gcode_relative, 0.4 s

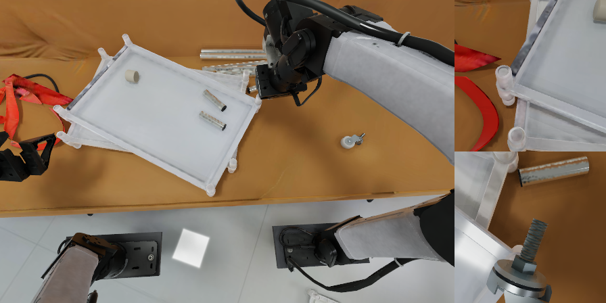R 365 -130 139, 37 4 -93, 14 -99 1, 37. L 240 384 166, 83 -10 -54, -11 -99 1, 92. Camera 43 3 567, 36 -5 -93, -5 -100 4

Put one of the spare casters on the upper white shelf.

T1 G91 G1 X3.5 Y57.2 Z1.5 A-0.3 B-0.2 C-0.4 S0.0
T2 G91 G1 X0.0 Y0.0 Z0.0 A0.0 B0.0 C0.0 S91.7
